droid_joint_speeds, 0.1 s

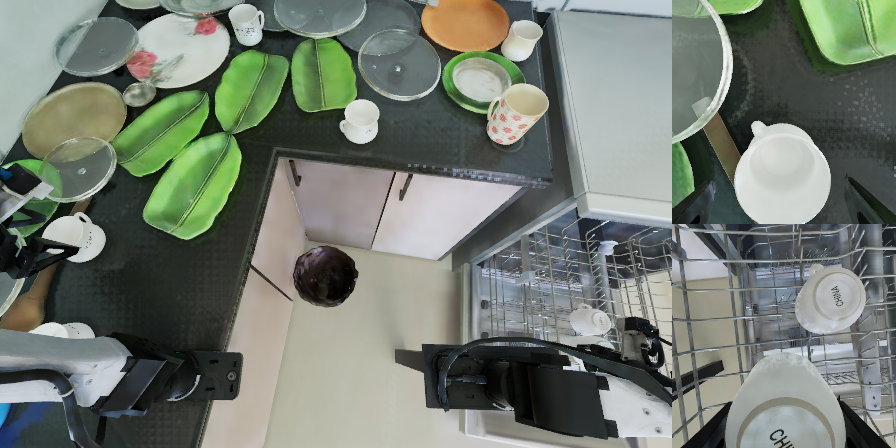R joints -94 154 68 -1 -23 -79, 44 -612 -237, 39 -9 -92, -24 -97 -1, 69. L joints 60 103 73 -65 25 98, 214 489 75, 33 -27 -91, -60 -80 2, 92. Camera 54 -3 553, 36 2 -93, 2 -100 -1

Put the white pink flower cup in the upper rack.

[0.01, 0.47, 0.30, 0.15, 0.03, 0.03, 0.30, -0.05, 0.03, -0.14, 0.20, -0.04, -0.08, 0.00]
